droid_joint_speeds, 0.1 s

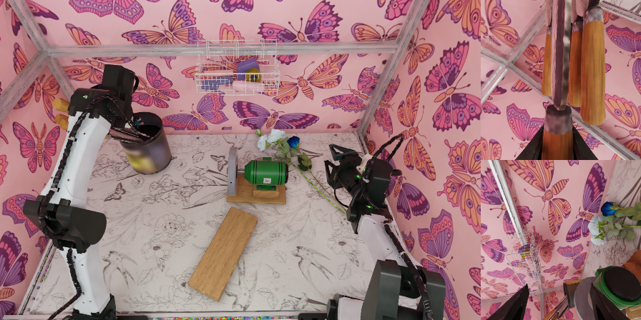R joints -14 74 40 22 -30 87, 408 -319 252, 94 28 -18, -18 1 -98, 61. L joints -10 117 139 -76 -58 90, 458 366 379, 45 78 -43, -81 15 -57, 25. Camera -119 -51 882, 63 0 -77, -1 -100 -1

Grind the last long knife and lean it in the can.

[0.00, 0.00, 0.00, 0.00, 0.00, 0.00, 0.33, -0.03, 0.10, -0.19, 0.22, -0.01, -0.07, 1.00]
